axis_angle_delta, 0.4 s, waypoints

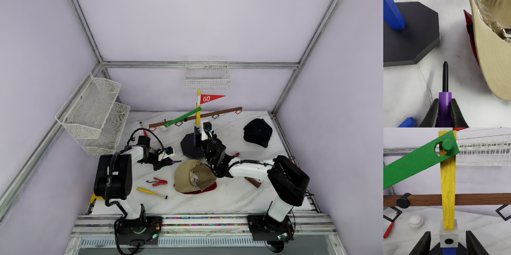R 387 17 255, 97 26 1, 26 -97 -2, 44. L 297 181 58, 13 -75 -64, -99 -17 0, 15. Camera -130 74 885, 64 -2 -77, -1 -100 1

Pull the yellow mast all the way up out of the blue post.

right position: 4.9 1.4 -0.3; rotation: -0.52 -0.21 0.83 1.4; gripper: 3.1
left position: 0.1 0.0 0.0; rotation: -0.06 -0.94 0.35 0.2; gripper: 0.9
